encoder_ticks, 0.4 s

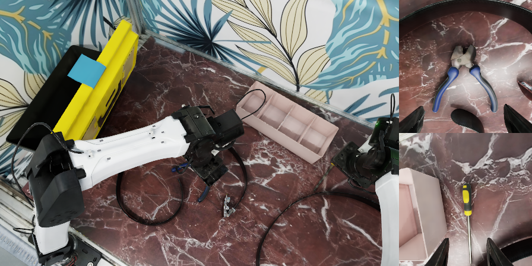R joints 4 133 121 -55 0 22, 543 -253 77, 35 5 -93, -27 -95 -15, 43. L joints -32 119 100 -66 -2 -14, 354 85 74, 6 -2 -100, -32 -95 0, 92. Camera 166 -20 748, 36 21 -91, 48 -88 -1
2095,3567,3420,1423,2044,2301,43,1681,3406,3185,1292,2028,1884,92

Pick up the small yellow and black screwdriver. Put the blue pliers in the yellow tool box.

2086,3691,3541,1474,2051,2275,42,1692,3484,3187,1376,2028,1893,93
